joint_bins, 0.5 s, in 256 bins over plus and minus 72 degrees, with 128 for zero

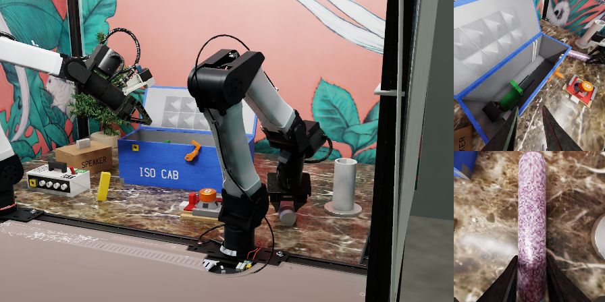R joints -21 70 29 -24 -17 -37, 244 -340 21, 44 15 -89, 32 -95 0, 38. L joints -38 73 55 -20 8 6, 301 68 193, 55 -56 -62, -71 -70 1, 38. Camera -973 -642 518, 90 34 -27, 35 -94 0

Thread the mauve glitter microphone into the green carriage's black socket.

127 117 151 93 127 124 0 128 128 128 128 128 128 107
